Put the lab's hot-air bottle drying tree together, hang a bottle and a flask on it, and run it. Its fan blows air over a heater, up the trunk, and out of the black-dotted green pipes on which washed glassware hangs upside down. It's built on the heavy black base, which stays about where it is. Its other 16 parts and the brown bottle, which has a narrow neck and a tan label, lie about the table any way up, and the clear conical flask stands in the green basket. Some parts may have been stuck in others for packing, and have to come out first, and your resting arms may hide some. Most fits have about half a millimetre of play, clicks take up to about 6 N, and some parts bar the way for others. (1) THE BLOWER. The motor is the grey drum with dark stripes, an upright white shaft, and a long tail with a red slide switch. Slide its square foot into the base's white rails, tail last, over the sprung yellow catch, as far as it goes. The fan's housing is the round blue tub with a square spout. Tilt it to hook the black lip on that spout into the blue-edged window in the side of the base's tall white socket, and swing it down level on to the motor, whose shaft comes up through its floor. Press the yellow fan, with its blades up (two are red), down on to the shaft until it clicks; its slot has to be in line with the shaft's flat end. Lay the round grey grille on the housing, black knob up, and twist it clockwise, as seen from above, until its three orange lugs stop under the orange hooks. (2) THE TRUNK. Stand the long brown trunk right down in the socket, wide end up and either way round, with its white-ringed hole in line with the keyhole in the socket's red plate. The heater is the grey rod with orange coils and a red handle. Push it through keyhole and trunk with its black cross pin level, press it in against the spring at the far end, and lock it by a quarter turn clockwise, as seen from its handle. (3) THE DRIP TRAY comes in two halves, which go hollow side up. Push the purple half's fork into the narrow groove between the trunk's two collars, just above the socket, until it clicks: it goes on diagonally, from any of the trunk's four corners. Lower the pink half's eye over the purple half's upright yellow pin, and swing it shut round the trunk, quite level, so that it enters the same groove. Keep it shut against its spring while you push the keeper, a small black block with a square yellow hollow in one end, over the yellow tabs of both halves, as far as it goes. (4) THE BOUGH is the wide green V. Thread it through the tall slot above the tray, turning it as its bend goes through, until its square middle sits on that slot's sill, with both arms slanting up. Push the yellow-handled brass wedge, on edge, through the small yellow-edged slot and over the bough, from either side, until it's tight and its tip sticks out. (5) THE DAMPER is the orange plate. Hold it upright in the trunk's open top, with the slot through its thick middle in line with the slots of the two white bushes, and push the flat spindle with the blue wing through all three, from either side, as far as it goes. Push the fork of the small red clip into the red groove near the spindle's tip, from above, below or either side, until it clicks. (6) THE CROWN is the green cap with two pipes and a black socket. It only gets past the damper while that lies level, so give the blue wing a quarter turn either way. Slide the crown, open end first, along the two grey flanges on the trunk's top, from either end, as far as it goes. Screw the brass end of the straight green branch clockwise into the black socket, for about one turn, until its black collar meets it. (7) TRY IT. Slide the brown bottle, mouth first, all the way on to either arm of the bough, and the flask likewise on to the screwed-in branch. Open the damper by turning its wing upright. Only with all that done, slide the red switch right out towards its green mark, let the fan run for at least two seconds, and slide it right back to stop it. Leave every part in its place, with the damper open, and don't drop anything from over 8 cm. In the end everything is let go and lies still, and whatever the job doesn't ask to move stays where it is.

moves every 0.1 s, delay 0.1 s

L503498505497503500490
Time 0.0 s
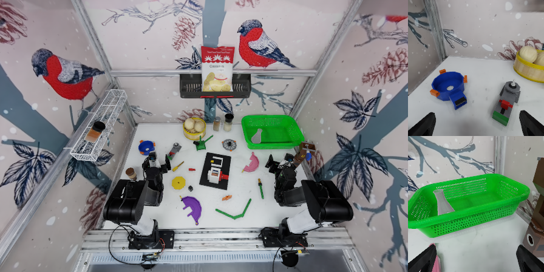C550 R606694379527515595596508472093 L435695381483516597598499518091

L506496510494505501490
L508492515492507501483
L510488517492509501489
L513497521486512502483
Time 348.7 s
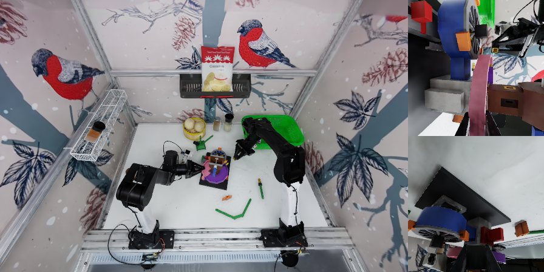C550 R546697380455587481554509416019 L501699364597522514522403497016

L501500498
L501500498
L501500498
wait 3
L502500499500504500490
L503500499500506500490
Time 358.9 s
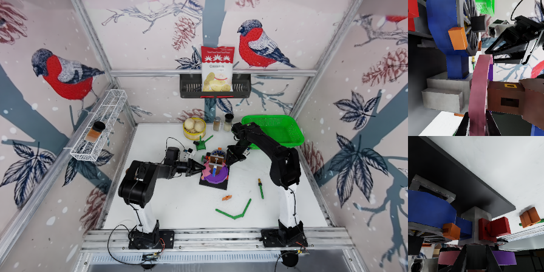C550 R533699372456586473552500414019 L501699363597522503523403494017

R500500500500500500512 L500500500500500500514
L500496506503499500500
R503500502 L500494508505499500500
R503500502 L500494509505499500500
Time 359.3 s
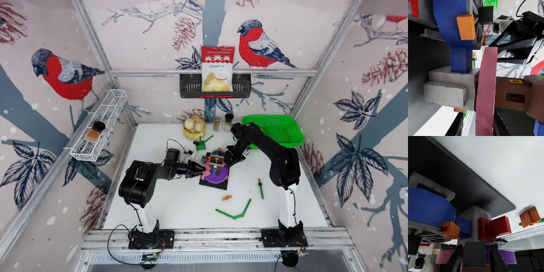C550 R533699371456586473552500415031 L501701361597523501523403498030

R505494503 L493492508505499500500
R508488505 L486491507504499500500
R510483506 L482492503
R510481507 L480492501
R509485505 L483490499
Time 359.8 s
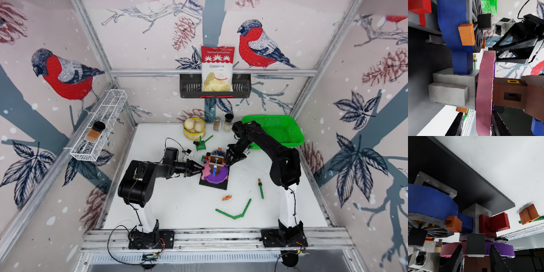C550 R534695373455586475551501414031 L498700363597523502523403497031

R508490501 L485490498
R507493501 L487489498
R507496501498498499500 L488488498
R507497502 L489488498503501499500
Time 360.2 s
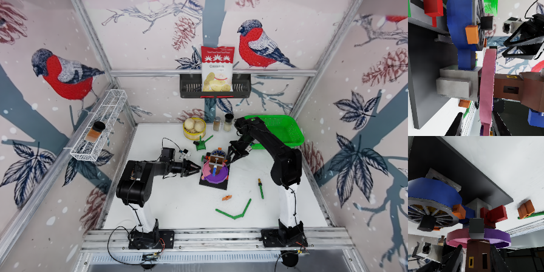C550 R536690373455586476551502414031 L494700363597524502524403498031

R507499503498498499500 L489487498503501499500
R506501503497498499500 L491488498503501499500
R505505502497498499500 L494489498
R503509501496498499500 L496490498
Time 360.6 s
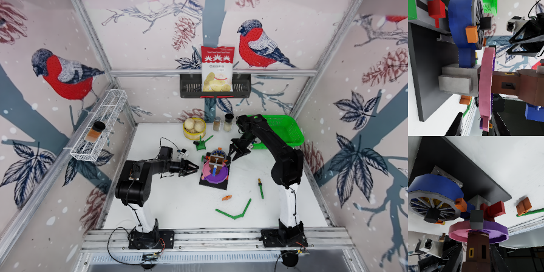C550 R537687374455586476551503414031 L492699363597524502524403497031

R503512501496499499500 L497490499
R502512502497499499500 L497489500
R502512502497499499500 L497489501
R501510502497499499500 L498490501
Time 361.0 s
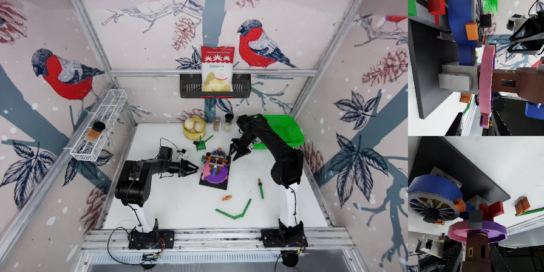C550 R538688374455586475551501414031 L491699362597524501524403496031

R501506501 L499493501
L500497500
R500497500
R500497500
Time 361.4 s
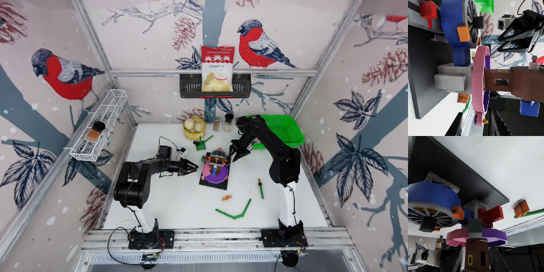C550 R538690374456585473552499415031 L491697363597523502523403494031

R500497500
hold
hold
R510494490502498499500 L492496498506498504500
R521490480503495498500 L485491495512496508500
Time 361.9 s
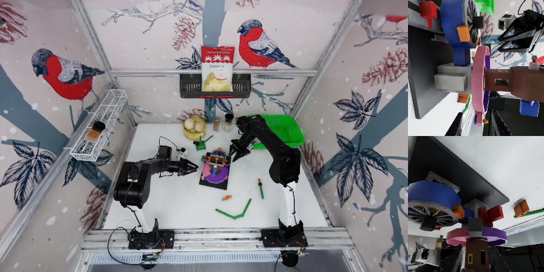C550 R539691373456585471553498415031 L490695363597523503523403492031

R523489479503495498500 L484492495512496509500
R526485476506494497500 L484496492513495511500
R528487473507492496500 L484504490511495513500
R528492469506491495500 L483506490510495513500
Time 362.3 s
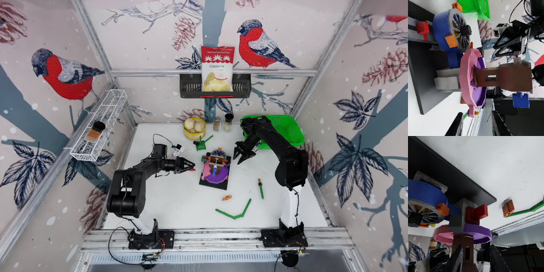C550 R546687364459586471557499418031 L485689361595529512531408477031

R528497469507490495500 L482504492511495513500
R528502467507490494500 L482505493511495513500
R528506464507489494500 L482506491510495514500
R521504476508491495500 L487507493507496511500
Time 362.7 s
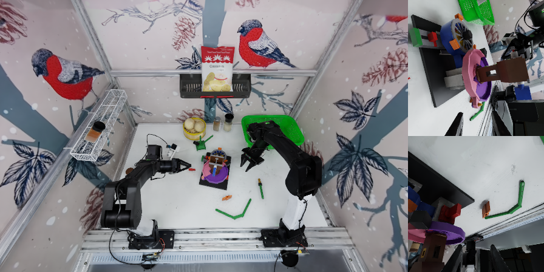C550 R554687352466589469564498423031 L480686360591535521540415466031

R520505477509491496500 L487507493507497511500
R521508475509490495500 L485507493508496511500
R525511467508489494500 L483506493509495512500
R520508476508491495500 L486506494507496511500
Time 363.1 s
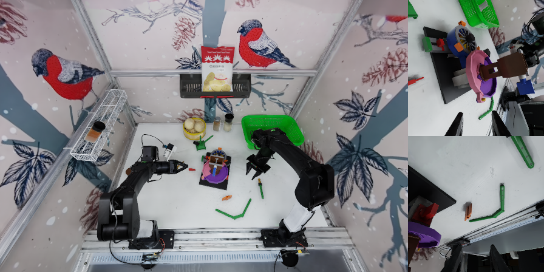C550 R560688342471591470571499429031 L476683358587539529548423458031

R515512477508491495500 L486505495508496511500
R511519475508491495500 L484507495508496511500
R511526467507490494500 L482505494510495512500
R507519477507491495500 L486506495507496510500
